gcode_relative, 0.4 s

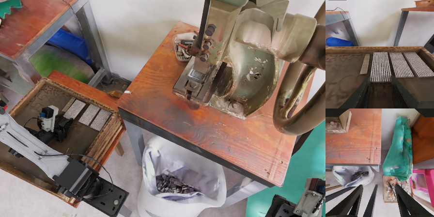R 190 -283 90, 64 0 -77, 0 -100 0, 70. L 179 507 -110, 94 0 -33, 0 -100 1, 45. Camera -19 -27 726, 43 22 -87, 45 -89 0

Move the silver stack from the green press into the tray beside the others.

T2 G91 G1 X4.6 Y0.6 Z-3.6 A0.1 B-0.1 C-0.8 S34.0
